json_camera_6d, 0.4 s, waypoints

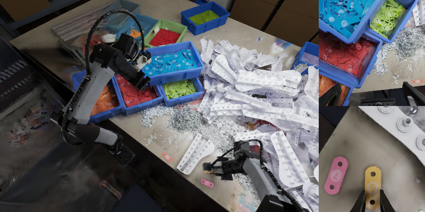R 267 327 747, -43 47 77, 2 -85 52, 23. L -88 -117 680, 30 16 94, 75 56 -34, 93. Camera 823, 0 -50 -87
{"right": {"position": [0.267, 0.327, 0.747], "rotation": [-0.903, -0.237, -0.359, 0.017, -0.853, 0.522], "gripper": 0.023}, "left": {"position": [-0.088, -0.117, 0.680], "rotation": [0.581, -0.812, -0.051, 0.754, 0.561, -0.340], "gripper": 0.093}}

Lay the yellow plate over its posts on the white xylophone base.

{"right": {"position": [0.255, 0.282, 0.689], "rotation": [-0.899, -0.295, -0.323, 0.102, -0.859, 0.501], "gripper": 0.018}, "left": {"position": [-0.088, -0.117, 0.680], "rotation": [0.581, -0.812, -0.051, 0.754, 0.561, -0.340], "gripper": 0.093}}
